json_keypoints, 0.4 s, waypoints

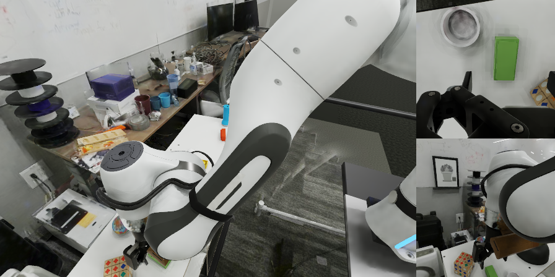R 580 329 68, 0 1 -100, 7 100 1, 88. Camera 356 477 633, 33 -70 -63, -90 -43 0
{"arm": {"points": [579.6, 328.7, 188.1, 576.0, 275.6, 67.9, 583.4, 383.0, 68.4]}}

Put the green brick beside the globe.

{"arm": {"points": [577.8, 329.8, 187.2, 573.2, 275.7, 67.4, 581.8, 382.9, 66.9]}}
